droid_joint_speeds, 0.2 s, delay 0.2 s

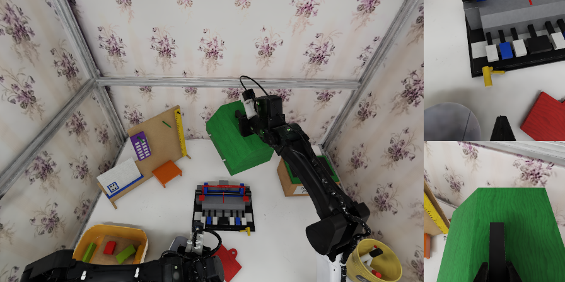R joints 22 119 130 -39 -1 -3, 540 -70 356, 81 37 -46, 44 -90 4, 14. L joints -76 75 39 -31 -42 -58, 173 77 99, 72 -11 -69, -16 -99 -1, 0. Camera -55 17 851, 69 4 -72, 5 -100 -1

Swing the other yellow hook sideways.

[-0.04, -0.17, -0.04, -0.71, -0.66, -0.62, 1.00, 0.00, 0.00, -0.01, 0.01, 0.00, 0.00, 1.00]
